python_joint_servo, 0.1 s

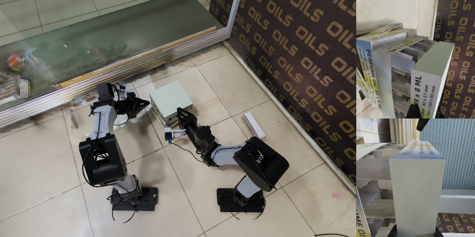R joints 45 92 26 66 14 -91, 327 40 177, 86 51 -2, 1 2 100, 34. L joints 17 90 63 -35 61 -33, 369 185 184, 47 -77 -43, 25 -36 90, 0. Camera -112 46 927, 48 0 -88, 1 -100 1
right.servo_j([0.786, 1.609, 0.449, 1.145, 0.244, -1.581])
right.gripper.move(0.034)
left.servo_j([0.291, 1.571, 1.096, -0.603, 1.058, -0.580])
left.gripper.move(0.000)

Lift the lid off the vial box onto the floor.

right.servo_j([0.784, 1.624, 0.467, 1.132, 0.247, -1.581])
right.gripper.move(0.030)
